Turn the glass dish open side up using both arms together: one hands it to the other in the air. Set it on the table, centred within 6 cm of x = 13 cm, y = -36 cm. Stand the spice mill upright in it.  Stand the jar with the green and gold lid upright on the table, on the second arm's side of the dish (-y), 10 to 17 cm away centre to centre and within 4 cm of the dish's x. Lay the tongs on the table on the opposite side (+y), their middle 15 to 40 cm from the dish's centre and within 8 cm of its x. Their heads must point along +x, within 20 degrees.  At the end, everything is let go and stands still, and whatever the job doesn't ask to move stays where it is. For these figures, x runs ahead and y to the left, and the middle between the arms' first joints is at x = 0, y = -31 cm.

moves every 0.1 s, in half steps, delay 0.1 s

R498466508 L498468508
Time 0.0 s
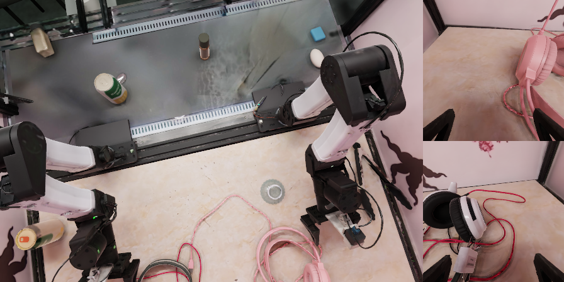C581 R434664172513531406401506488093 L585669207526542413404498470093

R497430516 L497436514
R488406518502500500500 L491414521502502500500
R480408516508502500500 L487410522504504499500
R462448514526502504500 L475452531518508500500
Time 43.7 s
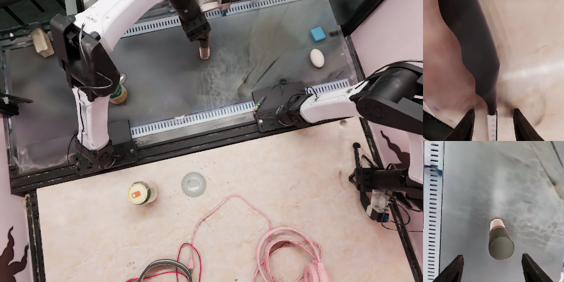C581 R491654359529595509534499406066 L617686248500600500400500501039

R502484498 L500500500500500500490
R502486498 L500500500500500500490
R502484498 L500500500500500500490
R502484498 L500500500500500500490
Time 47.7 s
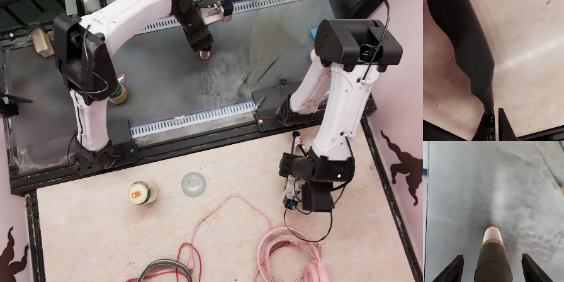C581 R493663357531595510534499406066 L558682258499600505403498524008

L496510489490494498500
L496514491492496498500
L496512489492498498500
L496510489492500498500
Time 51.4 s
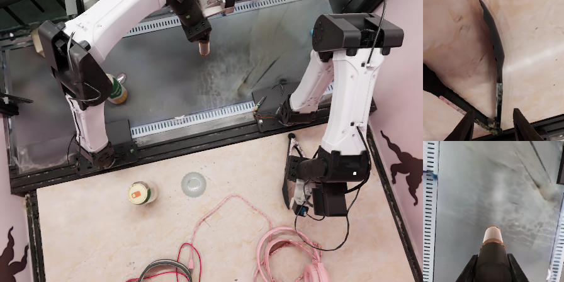C581 R493647349530595510533499406033 L562669253499600499402499519044

R487496419494496507500 L536442502505508497500
R486502413494494507500 L544434495503506497500
R496496442 L533452497502506498500
R502492445 L518472504502506498500
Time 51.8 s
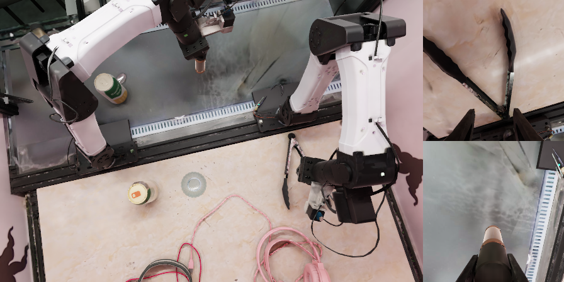C581 R491647334525597506533497406033 L568661251499600499402499520044

R500494443502494498500 L504488509504506499500
R494498425 L501490506502506498500
R500494445 L502490502
R504492446502496498500 L502490500
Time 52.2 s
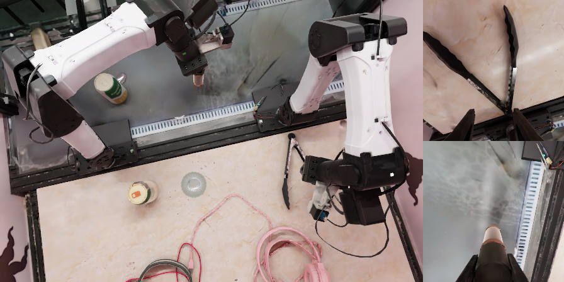C581 R490647323525597506533498406033 L568661252498600501402498522044

R502496443502494500500 L502490498
R495502427502492502500 L502490498
R498500442 L502490498
R498498444502494500500 L502490498
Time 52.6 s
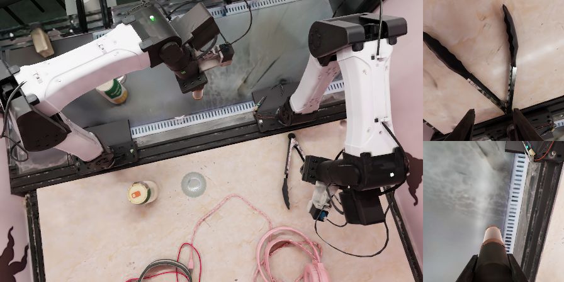C581 R489647311524597507533498406033 L568661252498600501403498522044

R498500442502492500500 L502490498
R495504427502492502500 L502490498
R500500443500494500500 L502492498
R499498447502492498500 L502494498
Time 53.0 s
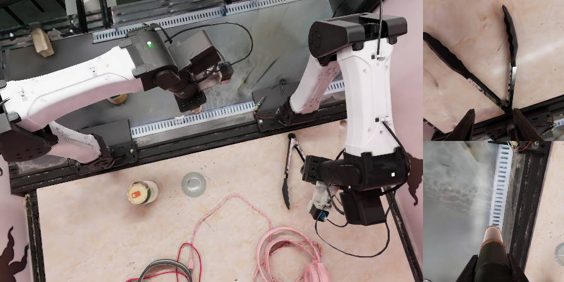C581 R489647300524597507533499406033 L568660252499600501403498523044

R496502444502490500500 L502496500
R491504426504490501500 L502496498
R498502442502494500500 L500496498
R497502446502490498500 L500496498
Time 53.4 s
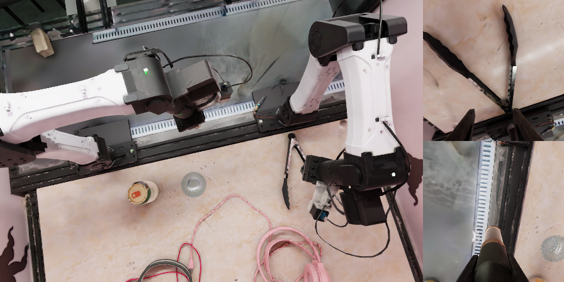C581 R488646288525597508533500405033 L568660252499600501403498523044

R495504446502488500500 L500496498
R493506429504490501500 L502496498
R497502446502492500500 L500496498
R495502450502490498500 L500496498
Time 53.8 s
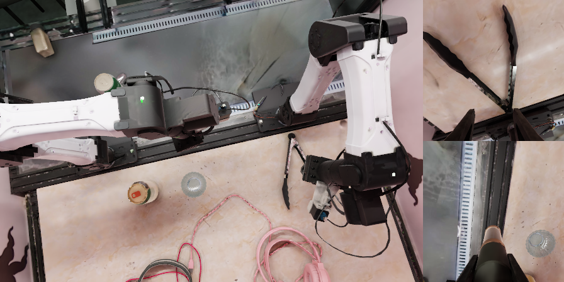C581 R488646276526596508533500405033 L568660252499600501403499523044

R493504447504488499500
R491506428504490499500
R497502446502490498500
R496504452502488498500
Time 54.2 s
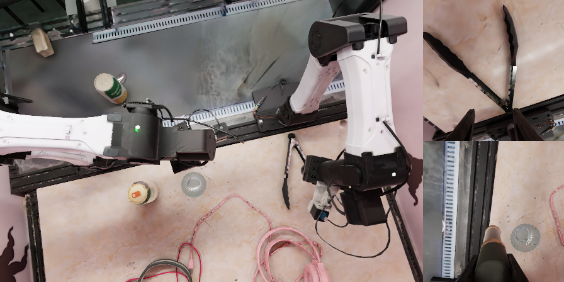C581 R487647265527596508532499405033 L568660252499600501403499523044

R495506448504486499500
R493506429507490497500
R495506448504490499500
R497516458504486499500
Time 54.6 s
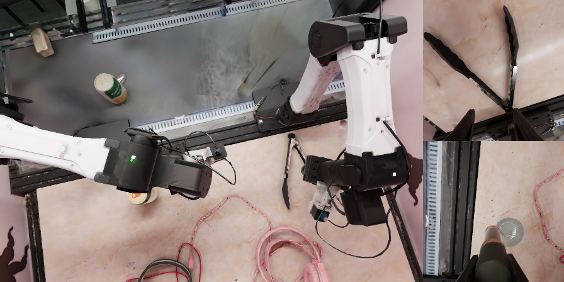C581 R485647253529595508532498405033 L568660252499600501403499523044

R500524463506486499500
R500528461508490500500
R503540468506492499500
R507546485506490499500
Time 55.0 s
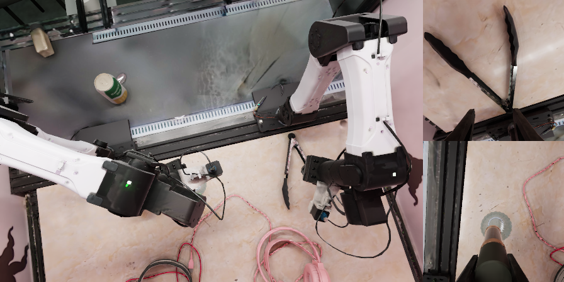C581 R484649245531595509535498406033 L568660252499600501403499523044

R508548493508490500500
R511536496508492500500
R511532496506496499500
R512528503506496501500
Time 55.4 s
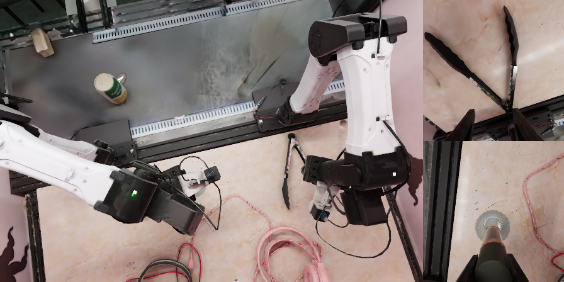C581 R484654244531595510538498407033 L568659252499600500403499523044

R509530506506496501500
R507530506506498501500
R507532508508498502500
R507532508507498504500
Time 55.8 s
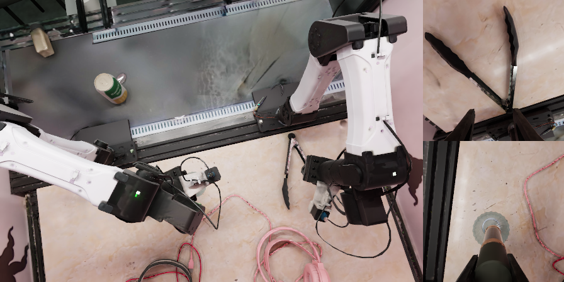C581 R484657244531594510538498408033 L568659252499600500403499523044

R509524506508498502500
R507520506508498502500
R505516507507498504500
R505514507507498504500
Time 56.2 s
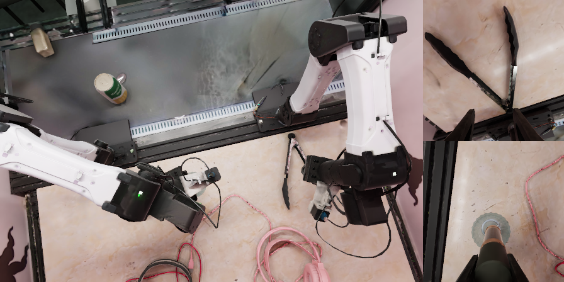C581 R484658244532594510538497408033 L568659252499600500403499523044

R505512507507498504500
R505512507507498504500
R505512507507498504500
R505514507507498504500
R505512507507498504500
R503510507505498503500
R503506505
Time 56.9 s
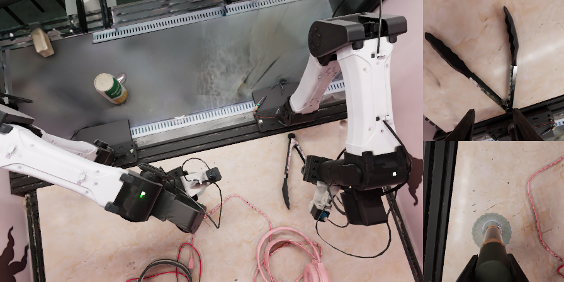C581 R485659244531594511538499408033 L568659252499600500403499523044

R503506505
R503506505
R503506505
R503506505
R503506505
R503504505
R503502503
hold
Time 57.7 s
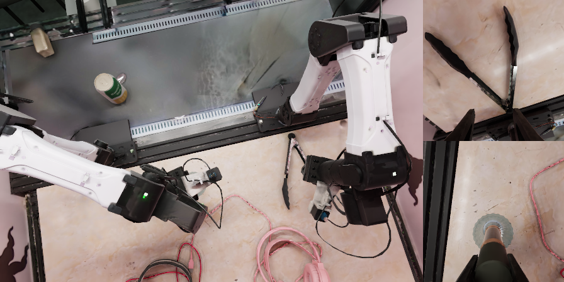C581 R485660245530595513539501408033 L568659252499600500403499523044

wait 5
R502496500
R502496500
R502500498
R502504498
R502508498
R500510500
R498514500
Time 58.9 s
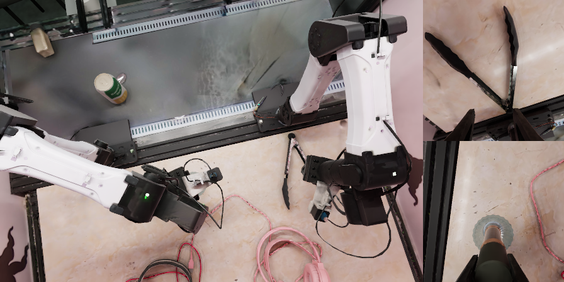C581 R485661245530594513539500408033 L568659252499600500403499523044

R496518501
R493522503
R493524503
R493522503
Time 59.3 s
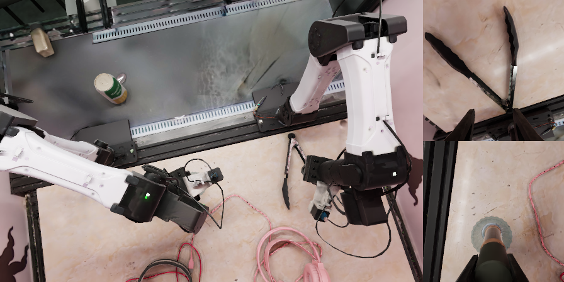C581 R486661244532594513539500408033 L568659252499600500403499523044

R500500500500500500500
R500500500
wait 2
R498502500
R496504501
R493506503501500504500
R493508503501500506500
R491508502501500506500
R491508502501500506500
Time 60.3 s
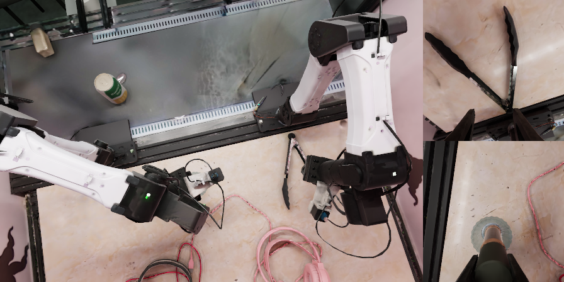C581 R487661244532594513539499408033 L568659252499600500403499523044

R491508502501500506500
R491508502501500506500
R491508502501500506500
R491508502
R491508502
R491508502
R491508502
R491508502
R491508502
R491508502
R491508502
R494508501
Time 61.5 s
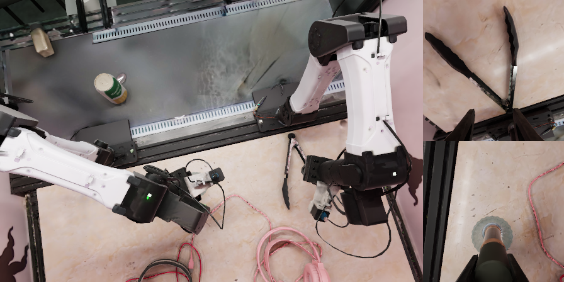C581 R487661245531594514539500408033 L568659252499600500403499523044

R494506501
R494506499
R494506499
R496506499500502502537
R496506499500502502537
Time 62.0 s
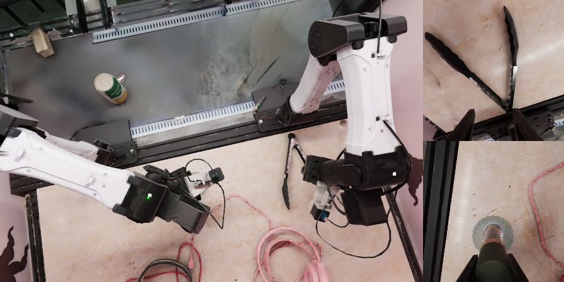C581 R486662245530594514539501408047 L568659252499600500403499523044

R498502500500500500523
R500496498
R502494498
R502494498
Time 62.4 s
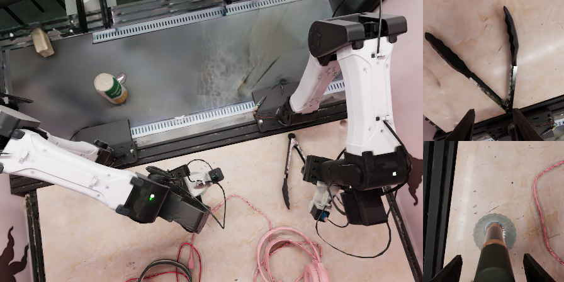C581 R485663245528595514539502408069 L568659252499600500403499523044

R502494498
R504468499
R504440499
R504414493497500493500
R505398489496502491500
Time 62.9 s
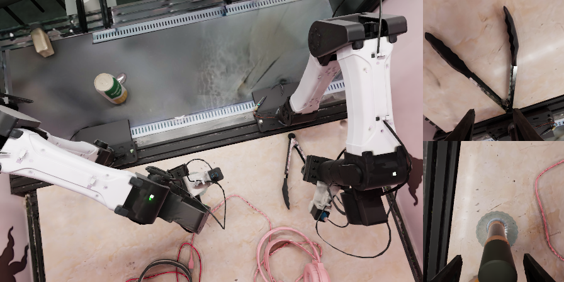C581 R486658245527595515539503408069 L568659252499600500403499523044

R491396484497502493500
R482396480
R483422482
R485452493
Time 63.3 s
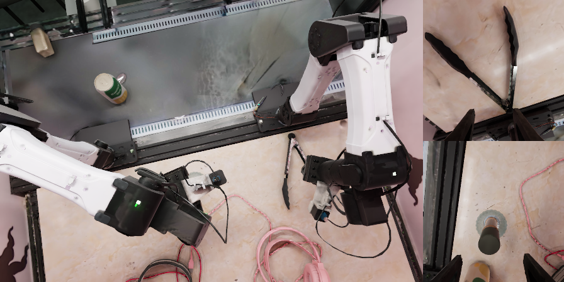C581 R486644241529595513538501408069 L568659252499600500403499523044

R489480504
R493484503
R500482500499498494500
R502482498498500491500
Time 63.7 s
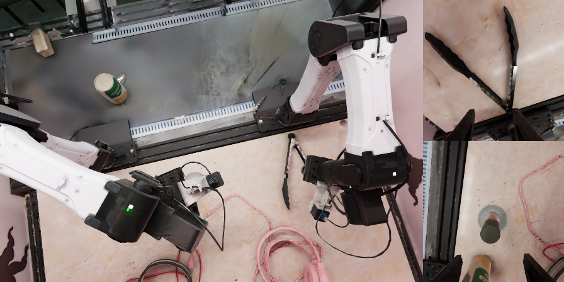C581 R484644242526595514539503408069 L568659252499600500403499523044

R505482497498500491500
R507480497498500491500
R507482497498500491500
R507480495498500489500
R507480495498500489500
R507480495498500489500
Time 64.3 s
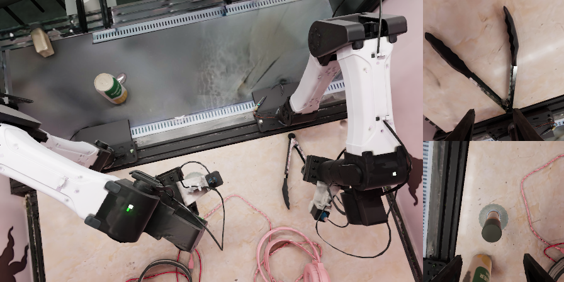C581 R483644242526596515540504408069 L568659252499600500403499523044

R509480498498500489500
R509480498498502489500
R509480498498502489500
R509480496498502489500
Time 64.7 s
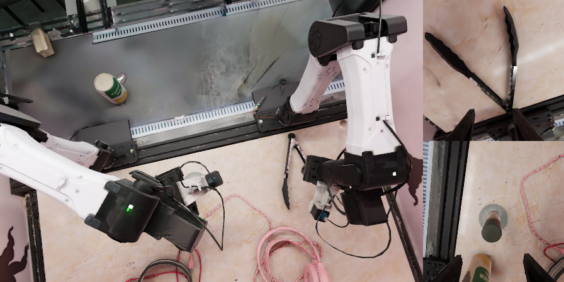C581 R483644242526596515540504408069 L568659252499600500403499523044

R507480495498502489500
R507480495498502489500
R509480496498502489500
R509480496498502489500
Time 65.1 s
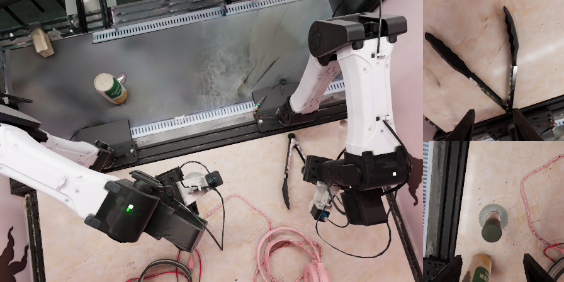C581 R483644242526596515540504408069 L568659252499600500403499523044

R509480498498502489500
R509480498498502489500
R509480496498502489500
R507480495498502489500
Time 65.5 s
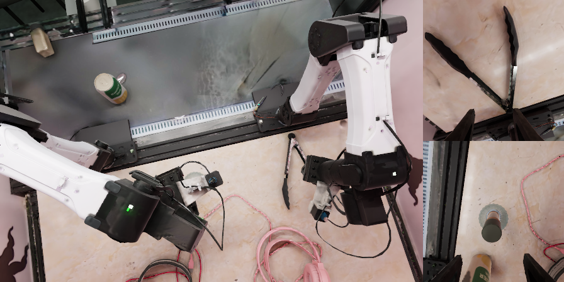C581 R483644242526596515540504408069 L568659252499600500403499523044

R507480495498502489500
R509480496498502489500
R509480498498502489500
R509480498498502489500
R509480496498502489500
R507480495498502489500
R507480495498502489500
R509480496498502489500
R509480498498502489500
R509480498498502489500
R509480496498502489500
done
